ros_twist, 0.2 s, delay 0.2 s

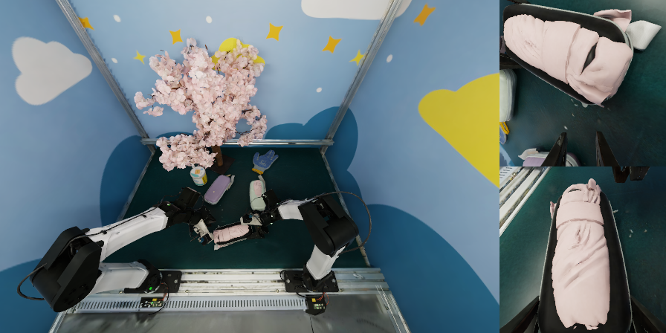R 200 -56 27, -21 77 -60, 97 24 -3, 80. L 219 105 63, 12 -53 -84, -45 73 -52, 26. Camera -52 -54 803, 63 -2 -78, -1 -100 2

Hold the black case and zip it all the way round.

right_twist: {linear: {x: 0.000, y: 0.000, z: 0.000}, angular: {x: 0.00, y: 0.00, z: 0.00}}
right_gripper: {position: 0.040}
left_twist: {linear: {x: 0.000, y: 0.000, z: 0.000}, angular: {x: 0.00, y: 0.00, z: 0.00}}
left_gripper: {position: 0.028}
